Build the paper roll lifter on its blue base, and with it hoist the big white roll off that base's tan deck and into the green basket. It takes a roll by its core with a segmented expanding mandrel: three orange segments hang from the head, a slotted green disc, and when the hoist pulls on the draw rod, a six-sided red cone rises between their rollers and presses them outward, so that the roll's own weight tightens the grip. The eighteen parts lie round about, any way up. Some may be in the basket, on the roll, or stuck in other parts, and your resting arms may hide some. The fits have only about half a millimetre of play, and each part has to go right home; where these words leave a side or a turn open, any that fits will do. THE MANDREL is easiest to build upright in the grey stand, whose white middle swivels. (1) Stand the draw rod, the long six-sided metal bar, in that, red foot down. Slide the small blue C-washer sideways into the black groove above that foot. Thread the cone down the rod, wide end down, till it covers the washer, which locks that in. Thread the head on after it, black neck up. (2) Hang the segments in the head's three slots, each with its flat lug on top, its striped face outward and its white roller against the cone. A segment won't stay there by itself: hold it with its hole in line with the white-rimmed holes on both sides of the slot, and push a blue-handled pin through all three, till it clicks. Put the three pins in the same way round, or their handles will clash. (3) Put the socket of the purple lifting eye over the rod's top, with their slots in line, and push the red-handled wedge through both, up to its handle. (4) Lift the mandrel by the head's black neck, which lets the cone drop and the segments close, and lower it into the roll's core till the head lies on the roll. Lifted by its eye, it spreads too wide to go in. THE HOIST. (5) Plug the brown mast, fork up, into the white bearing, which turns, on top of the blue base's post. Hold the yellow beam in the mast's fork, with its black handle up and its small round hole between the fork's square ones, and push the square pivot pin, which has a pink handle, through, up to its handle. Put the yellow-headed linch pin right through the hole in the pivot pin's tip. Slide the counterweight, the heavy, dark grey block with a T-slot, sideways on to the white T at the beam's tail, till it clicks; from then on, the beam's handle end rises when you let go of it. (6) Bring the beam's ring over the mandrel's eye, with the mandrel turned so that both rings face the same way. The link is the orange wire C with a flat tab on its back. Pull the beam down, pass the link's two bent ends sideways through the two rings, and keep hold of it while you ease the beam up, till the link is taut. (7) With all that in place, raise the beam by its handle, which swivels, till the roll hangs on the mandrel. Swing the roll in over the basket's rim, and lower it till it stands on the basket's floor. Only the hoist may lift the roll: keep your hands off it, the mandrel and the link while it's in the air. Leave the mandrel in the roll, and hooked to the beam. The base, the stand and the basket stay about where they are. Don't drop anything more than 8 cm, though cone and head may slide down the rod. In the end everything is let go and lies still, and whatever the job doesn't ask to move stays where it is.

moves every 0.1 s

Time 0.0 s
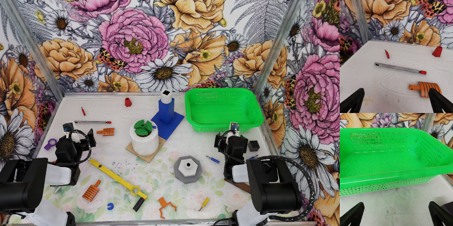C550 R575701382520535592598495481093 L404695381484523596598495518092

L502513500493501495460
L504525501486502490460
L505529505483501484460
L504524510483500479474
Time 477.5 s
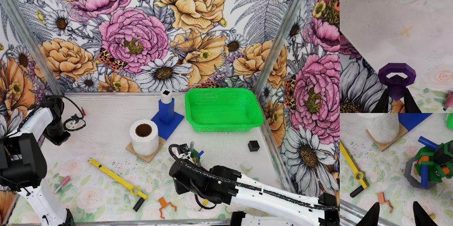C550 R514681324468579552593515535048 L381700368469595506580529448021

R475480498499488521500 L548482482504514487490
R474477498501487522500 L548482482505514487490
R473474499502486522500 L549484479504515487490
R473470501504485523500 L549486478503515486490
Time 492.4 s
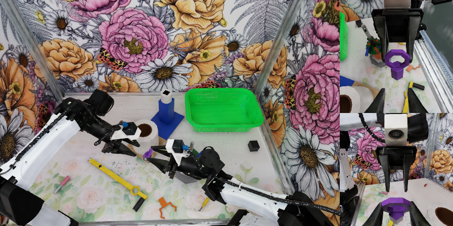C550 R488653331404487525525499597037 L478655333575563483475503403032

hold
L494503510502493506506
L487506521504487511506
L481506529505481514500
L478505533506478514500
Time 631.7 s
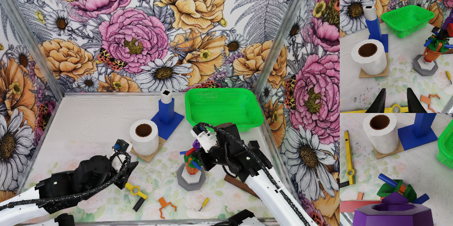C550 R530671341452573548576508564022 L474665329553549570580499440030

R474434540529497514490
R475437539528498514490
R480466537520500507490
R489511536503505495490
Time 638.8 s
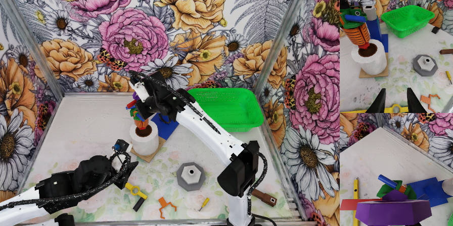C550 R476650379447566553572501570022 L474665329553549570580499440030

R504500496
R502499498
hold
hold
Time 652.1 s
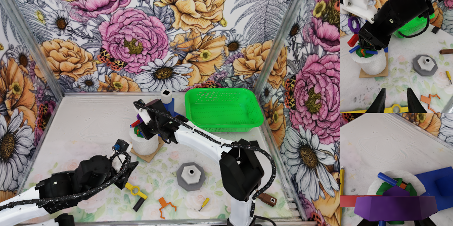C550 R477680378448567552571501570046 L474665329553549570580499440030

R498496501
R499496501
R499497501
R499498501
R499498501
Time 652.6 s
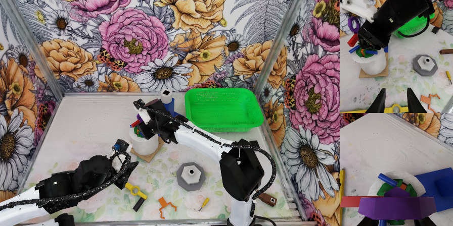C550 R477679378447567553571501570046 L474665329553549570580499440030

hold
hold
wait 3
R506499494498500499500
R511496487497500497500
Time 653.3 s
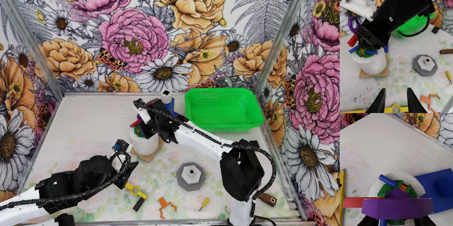C550 R476678378447566553571501570046 L474665329553549570580499440030

R515493485497500497500
R518495485497500497500
R518500485496501497500
R519508485494502496500
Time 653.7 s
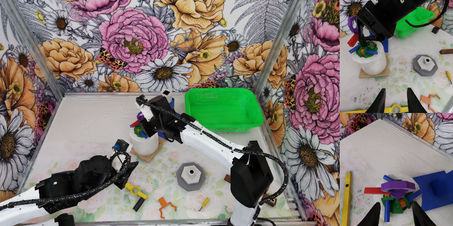C550 R479670376445563555571501570046 L474665329553549570580499440030

R519514483492502494483
R519516481491502494483
R521518477490503494491
R522521474489504494500
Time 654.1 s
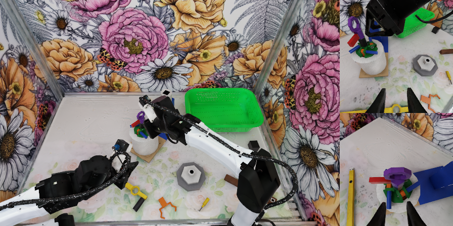C550 R482667372446564554572503569030 L474665329553549570580499440030

R523525470487506493500
R524529467486507493500
R528536464484510492500
R532540461483512491500
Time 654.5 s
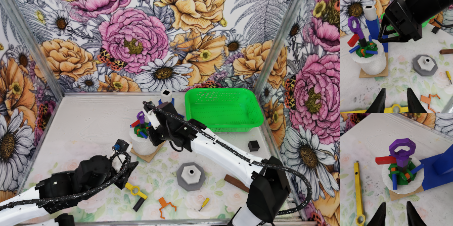C550 R487669362449570550576509565030 L474665329553549570580499440030

R527535471486510491500
R528535471486510491500
R531537469486511491500
R532539466486511490500
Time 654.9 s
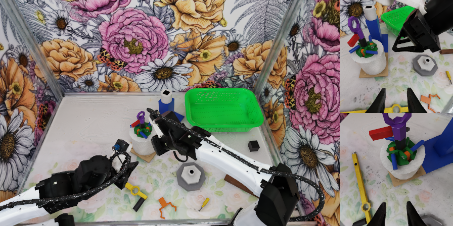C550 R493674353455576546581514557030 L474665329553549570580499440030

R534539464486511489500
R535538465486512489500
R538542464486512488500
R540543463486513488500
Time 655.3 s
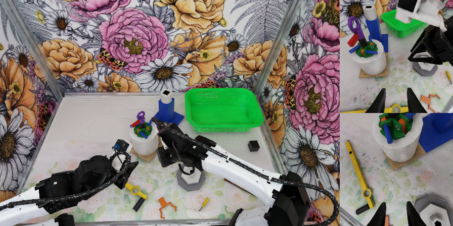C550 R500680343461582542586516548030 L474665329553549570580499440030

R541542463487513487500
R542541465487513487500
R543540466488513486500
R545541466489513486500
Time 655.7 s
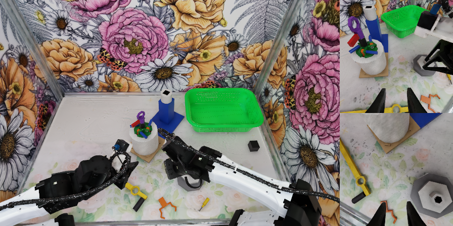C550 R508687333468587538591516538030 L474665329553549570580499440030

R543540468490512486500
R545540470490512486500
R547539471491513485500
R542535476492511485500
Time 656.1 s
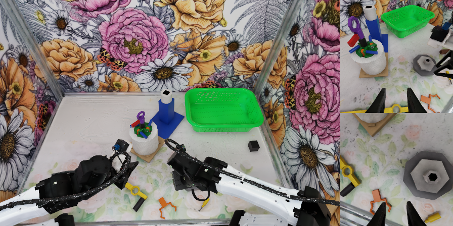C550 R516694325475590535595515528030 L474665329553549570580499440030

R543536475493510485500
R544537476493511485500
R541539478495510487500
R533536484497508490500
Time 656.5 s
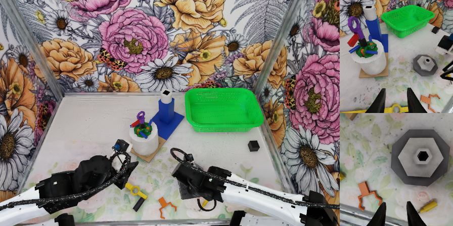C550 R522700319481592533597513521030 L474665329553549570580499440030

R526536492498506491500
R521536499498505492500
R518534504498504492500
R517532506499503492500
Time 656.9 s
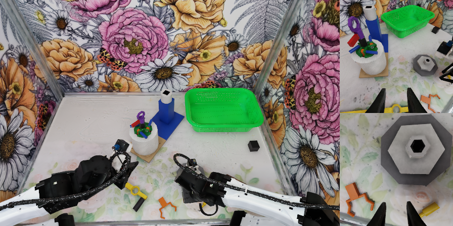C550 R525708319483593533598513516030 L474665329553549570580499440030

R516528505499502491500
R517526501497500490500
R519524498497499488500
R523524495496499487500
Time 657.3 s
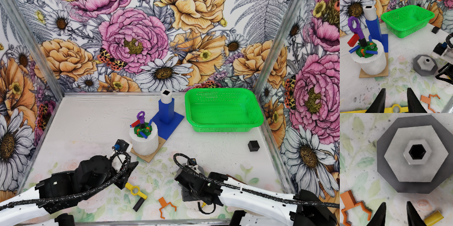C550 R525711321483592534598513515030 L474665329553549570580499440030

R525524493495499487500
R526524493495499486500
R526525492495500486500
R524523492495499487500
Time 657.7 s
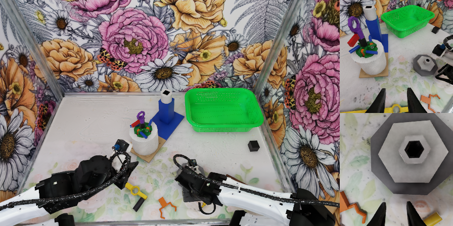C550 R526713320485593533598510514030 L474665329553549570580499440030

R523520492495499488500
R522517493496499488500
R521517493496499489500
R521517493496500489500
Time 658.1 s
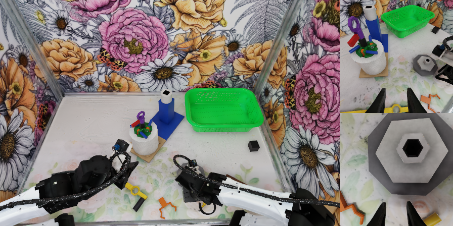C550 R527714320486593533598509515030 L474665329553549570580499440030

R521517492496500489500
R519514493496500490500
R514509495498500492500
R510504497499500495500
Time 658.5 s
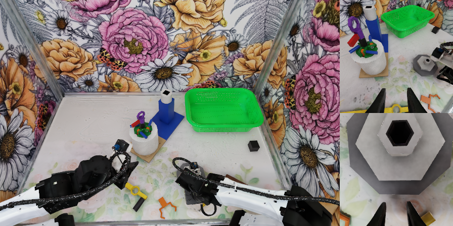C550 R531718319493595530599503515030 L474665329553549570580499440030

R506502498499500497500
R503501499
hold
hold
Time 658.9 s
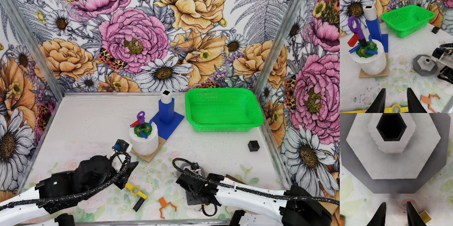C550 R532718319495595530599500515030 L474665329553549570580499440030

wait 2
R494496505501499502500
R489491511502499503500
R489491513502499504500
R488491514502499504500
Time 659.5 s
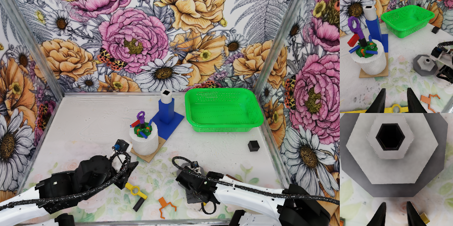C550 R532718320496595530599499515030 L474665329553549570580499440030

R488493513502498504500
R487494512502498504500
R486494514502498505500
R485493515502499505500
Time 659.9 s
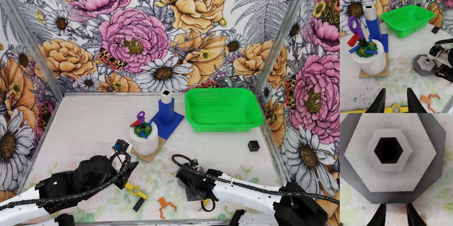C550 R532718322497596529599498515030 L474665329553549570580499440030

R484493517503499505500
R482491520504499506500
R481490524506499507500
R480488527507499507500
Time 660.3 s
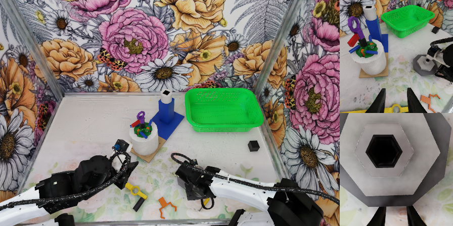C550 R533719322499597524599497516030 L474665329553549570580499440030

R478488530508500508500
R477487532509500508500
R476486532511500509500
R477487533512500509500
